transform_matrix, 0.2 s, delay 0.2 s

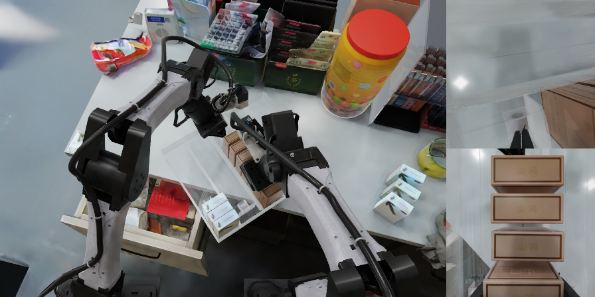R 288 -113 98, 36 23 -90, 55 -83 0, 54. L 402 -29 44, -8 -45 -89, -87 -40 28, 0. Camera -21 -42 860, 42 1 -91, 2 -100 0
right matrix: 0.751 0.554 0.359 0.288 0.502 -0.833 0.234 -0.113 0.429 0.004 -0.904 0.098; gripper: 0.054
left matrix: 0.482 -0.872 -0.080 0.402 -0.797 -0.399 -0.453 -0.029 0.363 0.282 -0.888 0.044; gripper: 0.000

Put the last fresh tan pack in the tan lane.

right matrix: 0.769 0.548 0.329 0.290 0.500 -0.837 0.223 -0.113 0.397 -0.007 -0.918 0.086; gripper: 0.042
left matrix: 0.492 -0.864 -0.107 0.399 -0.823 -0.421 -0.382 -0.014 0.285 0.275 -0.918 0.019
